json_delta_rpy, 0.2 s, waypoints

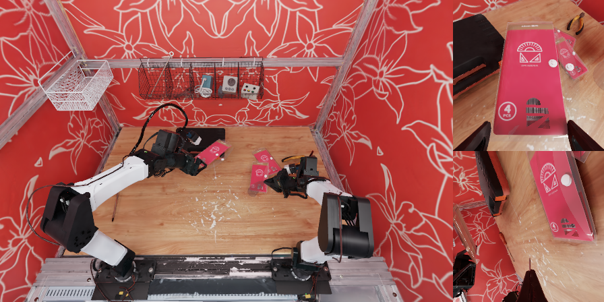R 301 -219 102, 44 73 -52, -38 -37 -84, 1. L 346 67 181, 49 -55 -67, -65 -75 14, 80. Camera -197 -51 848, 67 0 -74, -1 -100 0

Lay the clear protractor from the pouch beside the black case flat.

{"right": {"position": {"x": -40.6, "y": 1.4, "z": -53.5}, "rotation": {"roll": -2.7, "pitch": 11.0, "yaw": 6.7}, "grip": 0.00}, "left": {"position": {"x": 0.3, "y": -0.7, "z": 0.4}, "rotation": {"roll": -0.4, "pitch": 0.2, "yaw": -0.5}, "grip": 0.42}}
